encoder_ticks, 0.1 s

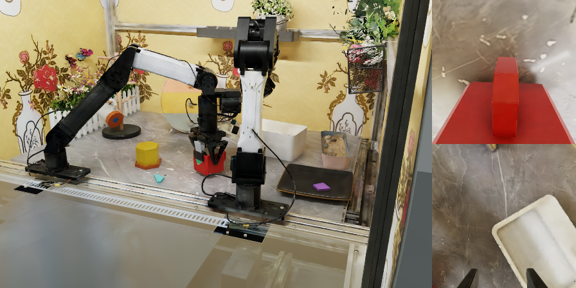R joints 9 95 83 -49 -19 -34, 398 -186 197, 40 39 -83, 74 -67 5, 43. L joints -65 136 118 -72 1 -33, 199 -113 55, -1 0 -100, -51 -86 1, 72. Camera -887 -568 528, 87 34 -34, 37 -93 0
2156,3133,2994,1491,1834,1660,43,1309,3596,3389,1230,2060,1670,72

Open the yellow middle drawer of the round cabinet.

2156,3133,2994,1491,1834,1660,44,1318,3534,3368,1215,2031,1663,61
